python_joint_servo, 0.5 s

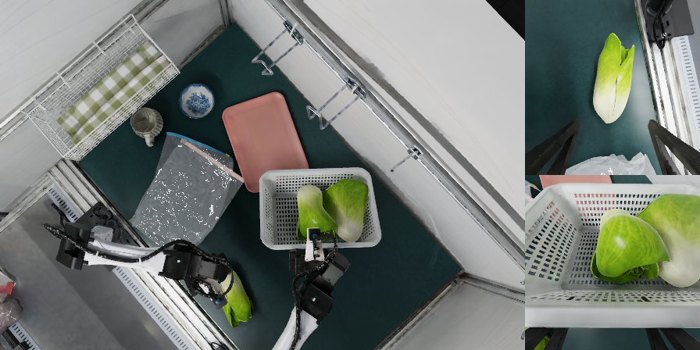R joints 13 113 102 -56 -17 -33, 446 -156 157, 30 37 -88, 76 -65 -1, 88. L joints -53 95 73 -47 20 42, 174 -32 132, -9 -48 -87, -99 16 1, 93. Camera 420 9 1398, 6 8 -100, 74 -67 -1
right.servo_j([0.226, 1.972, 1.778, -0.971, -0.295, -0.576])
right.gripper.move(0.088)
left.servo_j([-0.932, 1.656, 1.281, -0.820, 0.355, 0.728])
left.gripper.move(0.093)

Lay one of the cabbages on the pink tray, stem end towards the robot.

right.servo_j([0.209, 1.937, 1.701, -0.907, -0.323, -0.584])
left.servo_j([-0.934, 1.747, 1.316, -0.797, 0.383, 0.815])
